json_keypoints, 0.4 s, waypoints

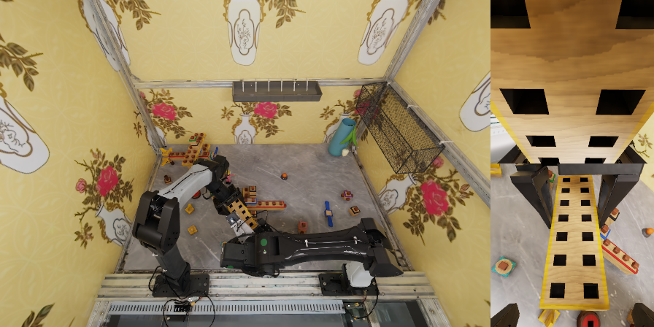R 136 56 196, 72 15 -68, 50 -79 36, 88. L 244 100 147, -24 -53 -81, 48 -79 38, 63. Camera -141 58 882, 65 1 -76, 0 -100 -2
{"right": {"points": [49.2, 38.1, 277.0, 108.9, 98.4, 176.5, 162.8, 13.5, 215.4]}, "left": {"points": [272.5, 164.3, 244.1, 264.3, 67.3, 162.6, 224.3, 133.0, 130.9]}}

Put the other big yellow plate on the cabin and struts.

{"right": {"points": [59.8, 42.0, 262.7, 123.3, 103.1, 164.9, 176.1, 17.7, 205.8]}, "left": {"points": [273.1, 164.4, 242.1, 254.5, 84.1, 152.4, 234.3, 117.1, 136.7]}}
